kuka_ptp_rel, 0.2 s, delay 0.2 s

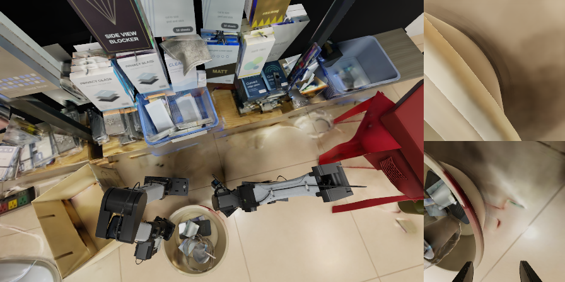R joints 104 62 24 -35 -10 63, -74 -48 167, -23 24 -94, 63 -70 -33, 46. L joints 173 99 21 -10 -17 15, -186 201 67, -7 -29 -95, 35 89 -30, 5. Camera -39 9 1031, 29 2 -96, 5 -100 0

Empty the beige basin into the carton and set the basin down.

R: PTP_REL {A1 0.03, A2 0.03, A3 0.00, A4 0.07, A5 0.01, A6 0.03}
R: GRIP(46.4)
L: PTP_REL {A1 -1.43, A2 -6.40, A3 2.32, A4 -7.78, A5 0.44, A6 1.75}
L: GRIP(0.0)
